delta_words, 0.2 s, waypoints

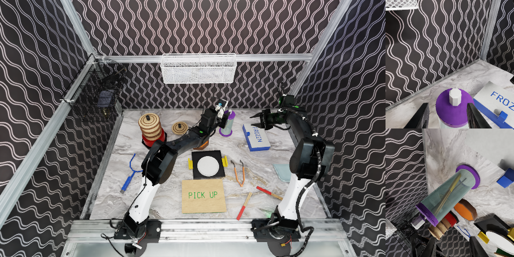R 317 704 611, -65 63 43, 19 67 -71, 35. L 165 666 642, 60 16 78, 79 0 -61, 42. Camera 879, -1 78 62, 100 1 0

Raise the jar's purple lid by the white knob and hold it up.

R left 15 up 11 away 1 tipnear 10 tipleft 15 close 1 L right 7 down 12 near 1 cw 1 open 1
